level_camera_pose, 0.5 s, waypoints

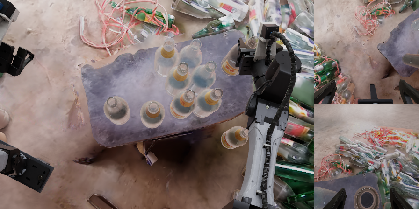R 254 840 340, -4 45 89, 100 1 4, 66. L -345 765 294, 21 89 40, 89 0 -46, 93. Camera 1078, 0 98 20, 100 0 0
R564710335496545589600501504066 L414691323521589540589500454093

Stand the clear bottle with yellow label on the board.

R564710326490553584599503510067
